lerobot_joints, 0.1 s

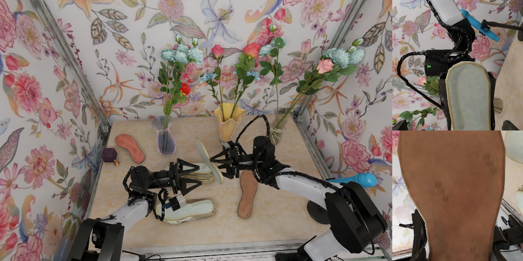R joints 25 92 51 28 -63 91, 300 5 236, 3 99 -11, -21 -10 -97, 55. L joints -15 82 31 66 74 63, 244 73 262, 1 -100 7, -19 -7 -98, 80. Camera -80 79 883, 65 -2 -76, -5 -100 -2
{"right_j1.pos": 24.8, "right_j2.pos": 91.9, "right_j3.pos": 50.6, "right_j4.pos": 28.5, "right_j5.pos": -62.5, "right_j6.pos": 90.9, "right_grip.pos": 59, "left_j1.pos": -14.6, "left_j2.pos": 81.5, "left_j3.pos": 30.9, "left_j4.pos": 66.0, "left_j5.pos": 74.5, "left_j6.pos": 63.3, "left_grip.pos": 86}

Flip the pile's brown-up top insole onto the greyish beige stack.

{"right_j1.pos": 24.1, "right_j2.pos": 91.6, "right_j3.pos": 52.4, "right_j4.pos": 31.9, "right_j5.pos": -65.8, "right_j6.pos": 90.7, "right_grip.pos": 42, "left_j1.pos": -14.6, "left_j2.pos": 81.5, "left_j3.pos": 30.9, "left_j4.pos": 66.0, "left_j5.pos": 74.5, "left_j6.pos": 63.3, "left_grip.pos": 87}
